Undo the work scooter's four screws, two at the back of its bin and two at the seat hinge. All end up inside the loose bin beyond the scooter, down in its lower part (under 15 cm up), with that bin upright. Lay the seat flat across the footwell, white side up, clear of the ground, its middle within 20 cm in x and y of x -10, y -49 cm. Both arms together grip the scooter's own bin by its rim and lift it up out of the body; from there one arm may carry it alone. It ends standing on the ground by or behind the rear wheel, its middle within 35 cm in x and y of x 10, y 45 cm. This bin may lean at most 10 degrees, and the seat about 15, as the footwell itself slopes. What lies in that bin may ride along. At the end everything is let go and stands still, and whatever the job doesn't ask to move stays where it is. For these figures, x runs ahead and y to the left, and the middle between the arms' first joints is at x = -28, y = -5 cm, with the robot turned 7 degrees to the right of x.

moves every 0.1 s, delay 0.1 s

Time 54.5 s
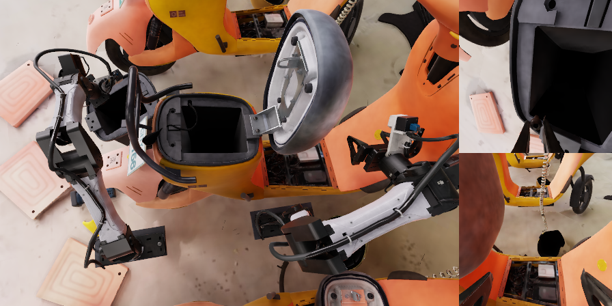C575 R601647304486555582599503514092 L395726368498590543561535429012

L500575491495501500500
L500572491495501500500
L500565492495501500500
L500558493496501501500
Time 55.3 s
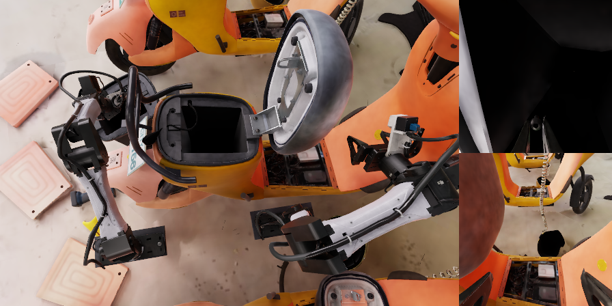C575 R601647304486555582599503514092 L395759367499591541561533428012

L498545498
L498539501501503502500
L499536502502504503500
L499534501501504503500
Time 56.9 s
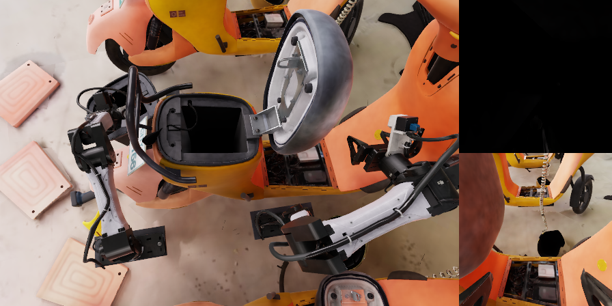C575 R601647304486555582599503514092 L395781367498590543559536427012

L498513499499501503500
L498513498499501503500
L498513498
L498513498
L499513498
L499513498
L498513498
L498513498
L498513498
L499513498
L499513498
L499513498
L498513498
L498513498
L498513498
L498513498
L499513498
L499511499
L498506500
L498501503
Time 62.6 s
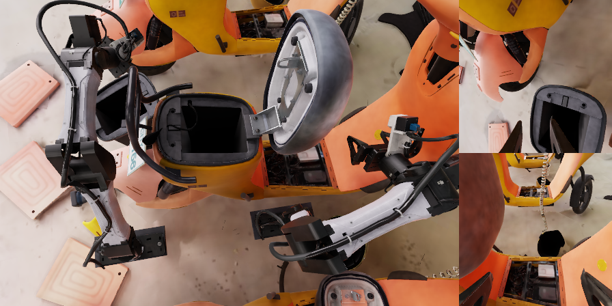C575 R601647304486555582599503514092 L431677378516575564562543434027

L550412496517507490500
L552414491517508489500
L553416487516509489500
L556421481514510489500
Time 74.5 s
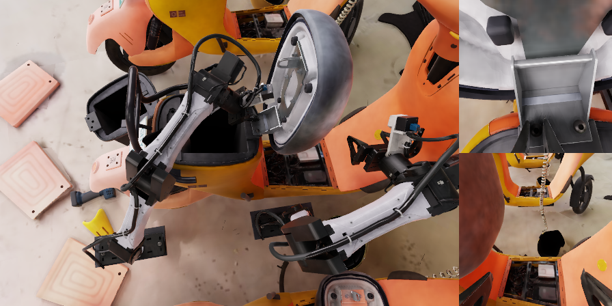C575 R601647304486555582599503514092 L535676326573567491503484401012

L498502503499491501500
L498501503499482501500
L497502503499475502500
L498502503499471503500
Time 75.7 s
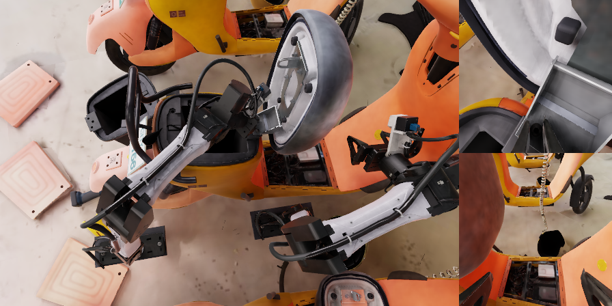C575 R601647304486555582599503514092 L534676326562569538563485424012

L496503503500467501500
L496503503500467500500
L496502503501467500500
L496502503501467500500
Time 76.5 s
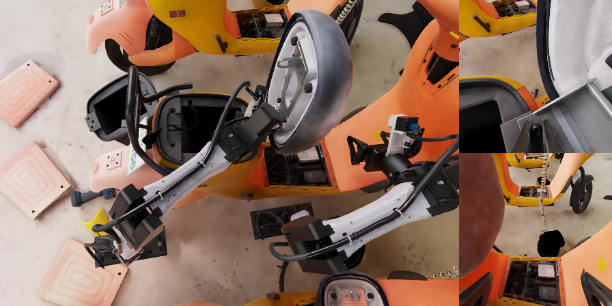C575 R601647304486555582599503514092 L533676327527570566596489473012

L483476517502490501500
L470461528503492502500
L453450539505494504500
L443449549507496506500
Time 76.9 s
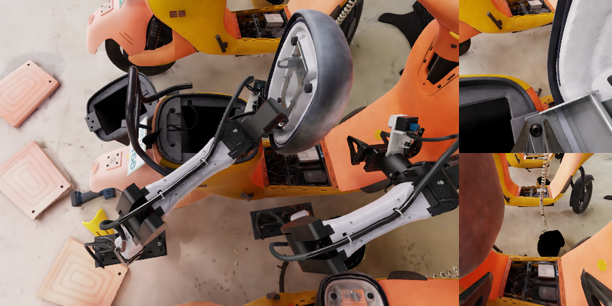C575 R601647304486555582599503514092 L530669329520572567598489482012

L438456548507501509500
L440461544508506511500
L440464541508509512500
L439464539508510512500
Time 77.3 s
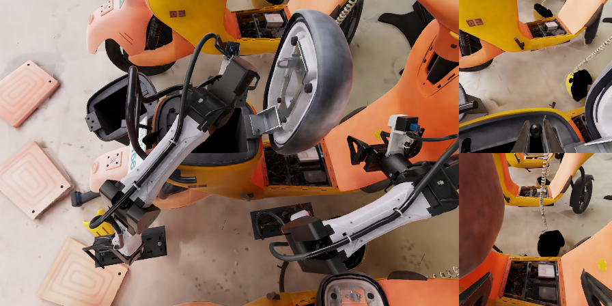C575 R601647304486555582599503514092 L509654345514568572599496485012

L438461537510510511500
L438463537510510511500
L437468535510510512500
L436469534510510512500
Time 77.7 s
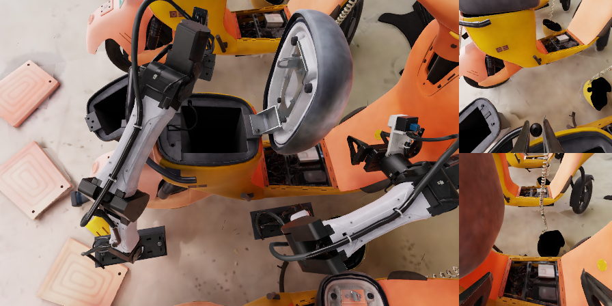C575 R601647304486555582599503514092 L485640360512560579598507479012

L434478531509510514500
L433485529508510515500
L433500526504511516500
L434510524502511516500
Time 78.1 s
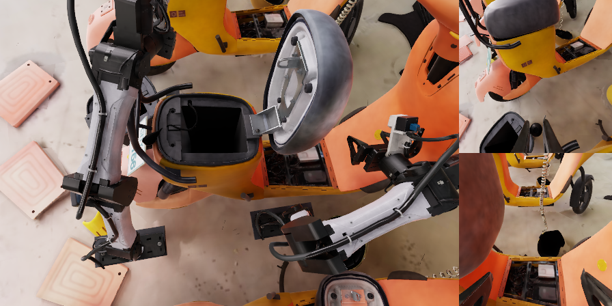C575 R601647304486555582599503514092 L461634370510555583595520475012

L438529519497512517500
L441542515493512517500
L448555510489512516500
L451567507486512515500
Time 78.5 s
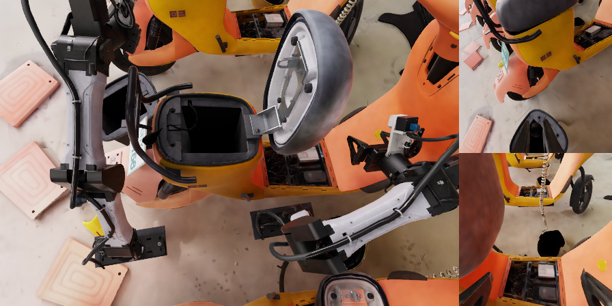C575 R601647304486555582599503514092 L440644376508560580589532467012

L455576501484512514500
L456579498483512513500
L456578495483512512500
L456577494484512512500
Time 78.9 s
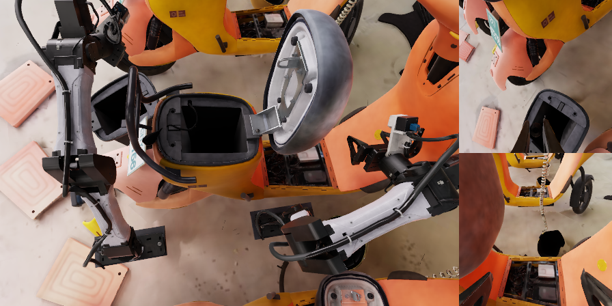C575 R601647304486555582599503514092 L425666376506574567581536453012

L456579490484512512500
L456579488485512512500
L456578488486512512500
L456577487487512512500
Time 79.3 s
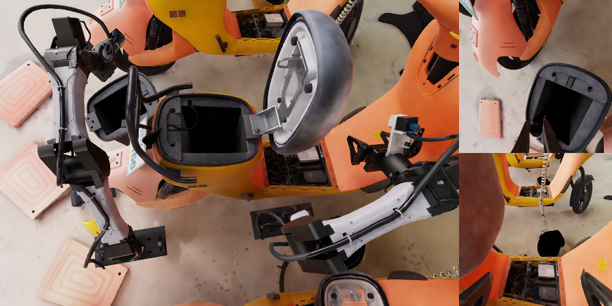C575 R601647304486555582599503514092 L411690373504584554572535440012

L460574487488511511500
L463571486489509510500
L469564486491506508500
L473558486492504507500
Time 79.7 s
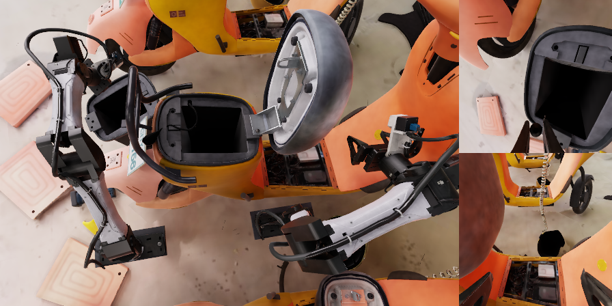C575 R601647304486555582599503514092 L401711371502589546564535431012

L478550487493503505500
L481545488494502504500
L484537489495501504500
L486532489495500503500
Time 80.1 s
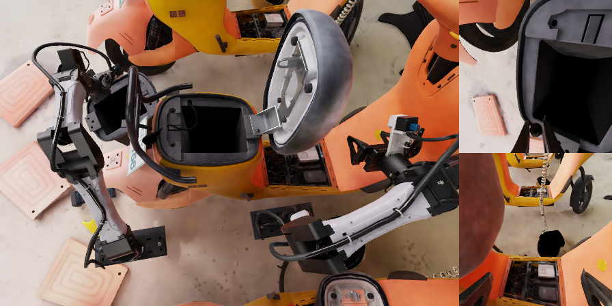C575 R601647304486555582599503514092 L397722369500590543561534428012

L489523490495500502500
L490517491496499502500
L490512492497499502500
L491510492497499502500
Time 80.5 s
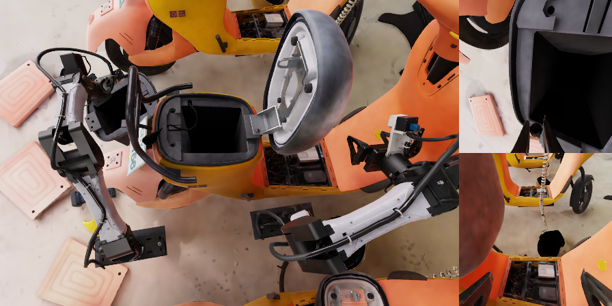C575 R601647304486555582599503514092 L396726368500591541560533427012

L491510492498499502500
L491510492498499502500
L491509492497499502500
L491507493497499502500
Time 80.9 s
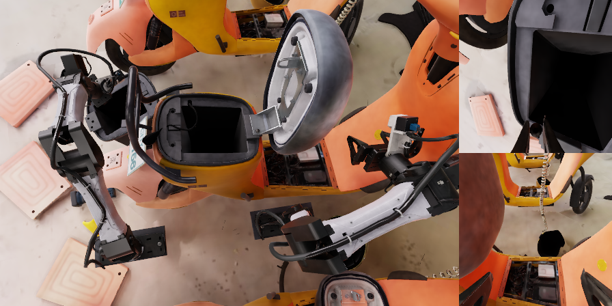C575 R601647304486555582599503514092 L396727368500591541560533427012

L491506493498499502500
L491506494
L491506493
L491506494
L491506493
L491506494
L491506493
L491506494
L491506493
L491506494
L491506493
L491506494
L491506493
L491506494
L491506494
L491506494
L491506494
L491523494
L491540494
L493557491496499501500
L496566487494500500500
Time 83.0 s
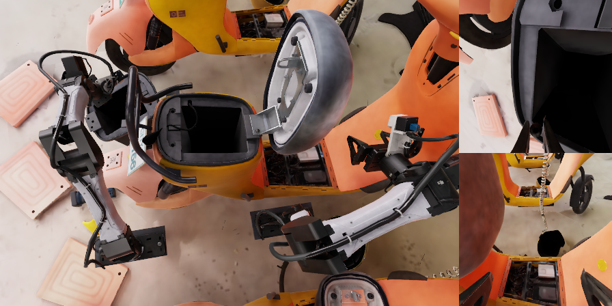C575 R601647304486555582599503514092 L395731370498590544560536429012

L497562487495500500500
L497554489496500500500
L496547491497499501500
L496545492497499501500
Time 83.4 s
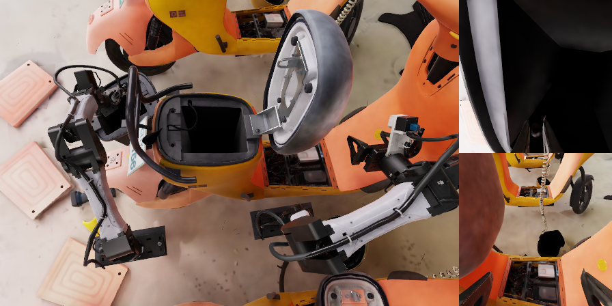C575 R601647304486555582599503514092 L395749368499591542560534428012

L496544491497499501500
L497542491497499500500
L496538493
L496534496
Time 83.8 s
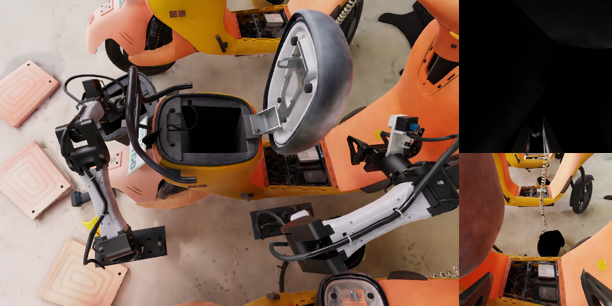C575 R601647304486555582599503514092 L395764366499592540560532427012

L496530498501501502500
L496527500502502502500
L496524499501502502500
L497525498
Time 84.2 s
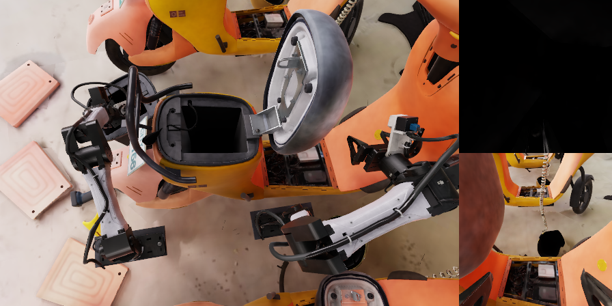C575 R601647304486555582599503514092 L396773365499592540559533426012

L496522501501501502500
L495517504502501503500
L494513506503500503500
L493511506503500503500
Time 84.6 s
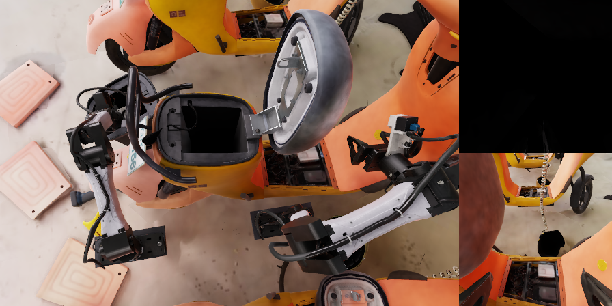C575 R601647304486555582599503514092 L396780365499592540558533426012

L494509505502500503500
L494507504
L494503504
L494501503
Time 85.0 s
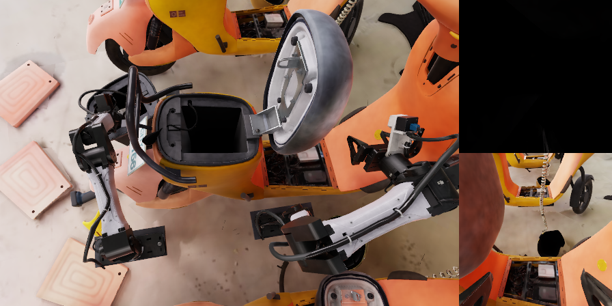C575 R601647304486555582599503514092 L396784365498591541558534426012

L495500503
L495500503
L495500502
L494500502
L495500502
L495500502
L495500502
L495500502
L495500502
L495500502
L495500502
L497500501
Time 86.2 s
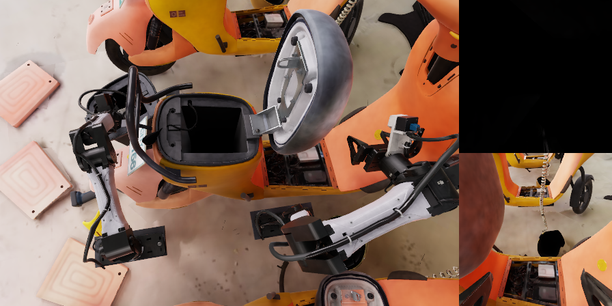C575 R601647304486555582599503514092 L395783366497591542557536426012

L498500501
hold
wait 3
L499501499500500500515
L499501499500500500515
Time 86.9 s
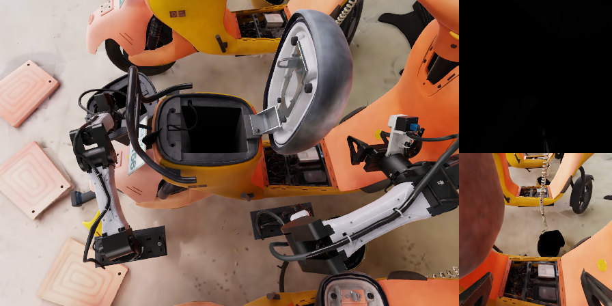C575 R601647304486555582599503514092 L395783366497591542557536426017

L499501499500500500510
hold
hold
hold
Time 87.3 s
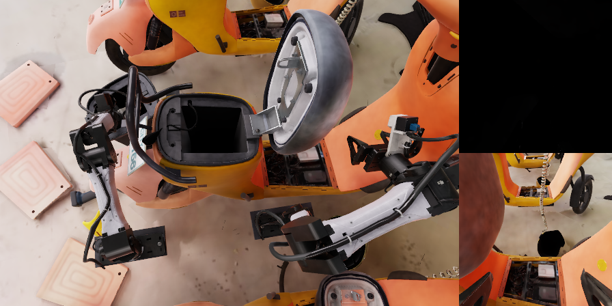C575 R601647304486555582599503514092 L395783366497591542557537426026

L500490499
L500479499499499499500
L500469499
L499457501500499498500
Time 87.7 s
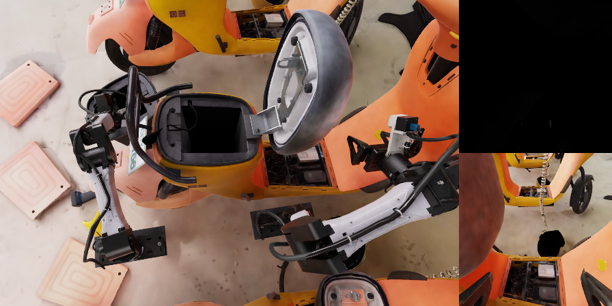C575 R601647304486555582599503514092 L395784364498592539557533425026

L495444509502498499500
L493438514503497499500
L495438512503497499500
L497440510503498499500
